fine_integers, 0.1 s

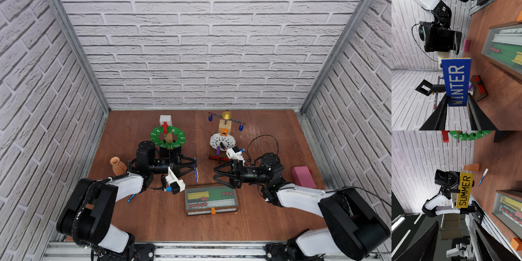R 231 -25 212, 5 100 -4, -1 -4 -100, 60. L 284 67 182, 12 -98 -14, -18 11 -98, 33. Camera -108 50 896, 62 0 -79, 0 -100 0
23086,-2506,21210,-16077,457,-268,6004,28418,6720,18201,3399,-23250,20480,3325

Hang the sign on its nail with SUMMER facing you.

22443,-2268,21516,-15858,210,18,6026,27603,5777,20672,1571,-22758,21533,2772
